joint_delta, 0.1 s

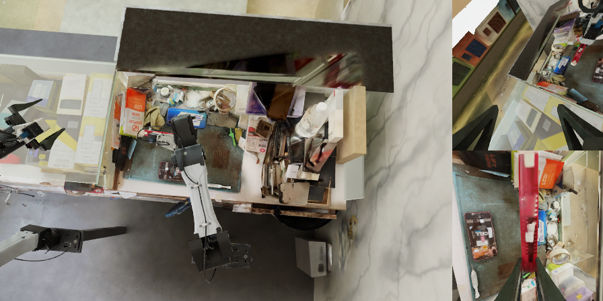R joints 20 95 82 -48 -10 -66, 379 -142 185, 39 32 -86, 92 -9 38, 20. L joints -7 73 82 -36 27 52, 364 193 377, 74 -54 -41, -67 -48 -57, 92. Camera 138 -314 1186, 21 2 -98, 8 -100 0

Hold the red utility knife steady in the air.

R506464520526494466480 L483494491524519541500
